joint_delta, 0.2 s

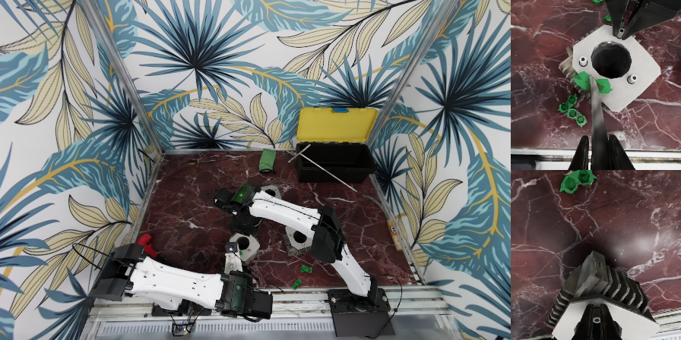R joints 61 132 125 -82 1 79, 215 91 107, 0 0 -100, -30 -95 0, 7. L joints -98 74 48 -70 -40 -106, 83 116 126, 63 -2 -78, 7 -99 7, 17. Camera -102 69 880, 62 -2 -78, -2 -100 1

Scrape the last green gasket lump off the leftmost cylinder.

R500504498499498500493 L483403442495500498483
